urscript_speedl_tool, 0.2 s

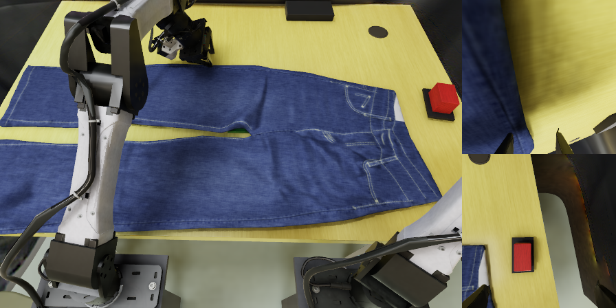R 543 325 471, 22 86 46, 97 -13 -21, 91. L -59 519 621, 42 87 26, 7 -32 95, 35. Camera 558, 0 86 52, 100 0 0

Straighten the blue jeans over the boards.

speedl(in_tool([-0.074, -0.033, 0.105, 0.19, -0.33, 0.07]), a=5) # right
rq_move(0) # right
speedl(in_tool([-0.028, -0.004, -0.023, -0.05, 0.06, 0.22]), a=5) # left
rq_move(200) # left
